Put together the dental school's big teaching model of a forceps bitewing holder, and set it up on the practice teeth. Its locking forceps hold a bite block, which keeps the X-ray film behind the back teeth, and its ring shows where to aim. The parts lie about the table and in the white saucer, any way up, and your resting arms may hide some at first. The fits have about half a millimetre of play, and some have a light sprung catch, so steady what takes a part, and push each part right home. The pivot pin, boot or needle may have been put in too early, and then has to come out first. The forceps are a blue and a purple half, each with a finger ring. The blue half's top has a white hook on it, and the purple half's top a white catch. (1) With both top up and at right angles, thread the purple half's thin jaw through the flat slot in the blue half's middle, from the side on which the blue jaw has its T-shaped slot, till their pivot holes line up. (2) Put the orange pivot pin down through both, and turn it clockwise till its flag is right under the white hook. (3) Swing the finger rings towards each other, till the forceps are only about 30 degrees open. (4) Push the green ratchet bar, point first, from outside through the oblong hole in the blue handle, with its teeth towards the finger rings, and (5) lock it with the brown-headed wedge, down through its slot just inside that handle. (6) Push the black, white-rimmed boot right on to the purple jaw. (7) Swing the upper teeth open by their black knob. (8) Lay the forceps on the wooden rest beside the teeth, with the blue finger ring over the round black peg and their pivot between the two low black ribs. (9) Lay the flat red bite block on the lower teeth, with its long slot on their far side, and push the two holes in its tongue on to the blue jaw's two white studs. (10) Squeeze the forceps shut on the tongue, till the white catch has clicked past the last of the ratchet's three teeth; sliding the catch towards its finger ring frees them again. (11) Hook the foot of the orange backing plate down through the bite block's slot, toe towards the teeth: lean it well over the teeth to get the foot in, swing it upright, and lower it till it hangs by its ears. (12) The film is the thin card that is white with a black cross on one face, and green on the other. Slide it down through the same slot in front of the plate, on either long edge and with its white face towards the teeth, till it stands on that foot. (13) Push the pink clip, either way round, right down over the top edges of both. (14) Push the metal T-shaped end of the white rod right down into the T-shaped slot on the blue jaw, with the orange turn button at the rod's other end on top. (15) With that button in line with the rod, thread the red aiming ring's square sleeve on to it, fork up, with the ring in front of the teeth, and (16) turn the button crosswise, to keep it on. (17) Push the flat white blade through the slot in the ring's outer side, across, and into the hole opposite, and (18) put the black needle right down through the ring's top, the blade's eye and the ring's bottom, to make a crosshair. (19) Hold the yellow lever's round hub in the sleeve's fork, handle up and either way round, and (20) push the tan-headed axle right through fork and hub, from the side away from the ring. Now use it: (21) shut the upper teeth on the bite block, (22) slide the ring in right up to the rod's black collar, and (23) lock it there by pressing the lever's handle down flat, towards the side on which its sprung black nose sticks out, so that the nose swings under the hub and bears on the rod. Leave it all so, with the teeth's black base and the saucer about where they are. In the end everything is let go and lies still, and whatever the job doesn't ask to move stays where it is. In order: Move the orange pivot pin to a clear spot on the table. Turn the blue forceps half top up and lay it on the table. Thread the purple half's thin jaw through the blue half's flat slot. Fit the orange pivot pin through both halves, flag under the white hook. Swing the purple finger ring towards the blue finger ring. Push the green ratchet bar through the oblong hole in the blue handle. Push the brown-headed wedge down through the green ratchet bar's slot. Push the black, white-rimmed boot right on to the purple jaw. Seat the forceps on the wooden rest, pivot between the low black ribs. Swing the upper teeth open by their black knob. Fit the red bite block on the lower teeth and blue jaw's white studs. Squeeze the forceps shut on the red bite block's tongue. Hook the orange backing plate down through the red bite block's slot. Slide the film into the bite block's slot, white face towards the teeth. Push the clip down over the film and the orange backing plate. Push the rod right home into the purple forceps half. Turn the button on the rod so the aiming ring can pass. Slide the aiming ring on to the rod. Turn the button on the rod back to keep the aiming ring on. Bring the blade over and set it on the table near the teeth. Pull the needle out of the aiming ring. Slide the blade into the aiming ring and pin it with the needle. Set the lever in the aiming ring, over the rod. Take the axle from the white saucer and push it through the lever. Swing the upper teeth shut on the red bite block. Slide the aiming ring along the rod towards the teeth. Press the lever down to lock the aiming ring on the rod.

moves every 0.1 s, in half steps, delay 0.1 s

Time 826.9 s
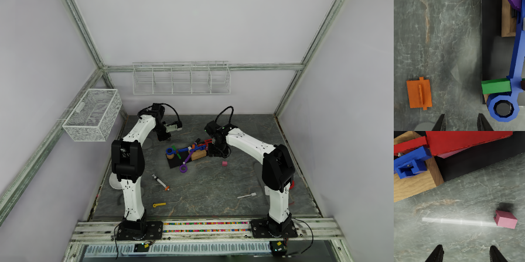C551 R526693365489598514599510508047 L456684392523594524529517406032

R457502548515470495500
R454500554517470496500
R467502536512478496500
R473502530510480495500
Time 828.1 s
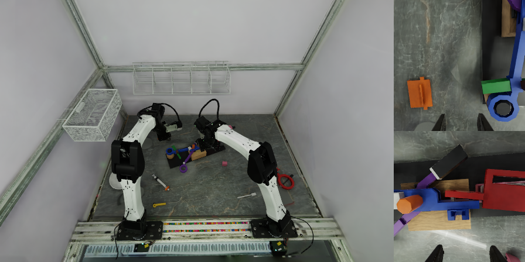C551 R516694376488597521594505533047 L456683392523594524529517406032

R485502516506494499500
R490504512506496499500
R495504508
R495504508
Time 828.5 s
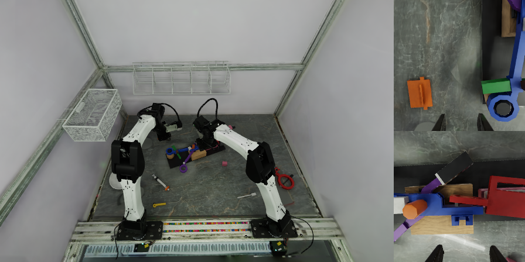C551 R515694377488597522594504534047 L456683392523594524529517406032

R494504510
R495504508
R495504508
R493502507
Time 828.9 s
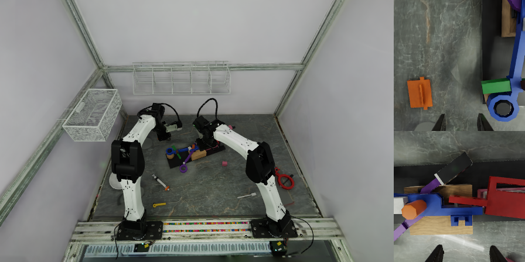C551 R514694378488597523594503535047 L456683392523594524529517406032

R494502506
R497502505
R498498503
R498496503
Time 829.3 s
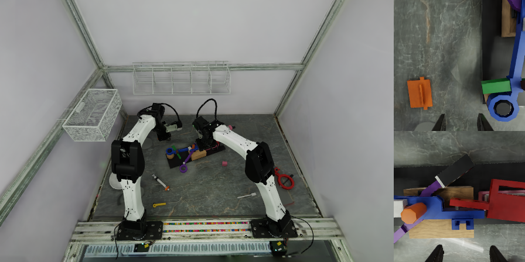C551 R514695378488596524593503536047 L456683392523594524529517406032

R499496502
R499496502
hold
hold
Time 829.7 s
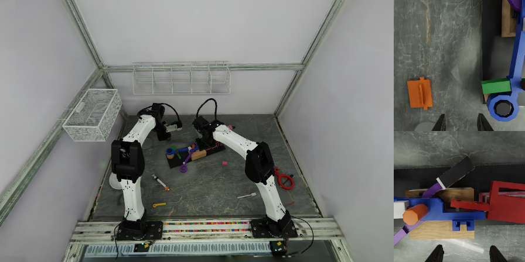C551 R514694378487596524593503536047 L456683392523594524529517406032

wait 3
R498508503499500502500
R495516508
R496520509
R497522508
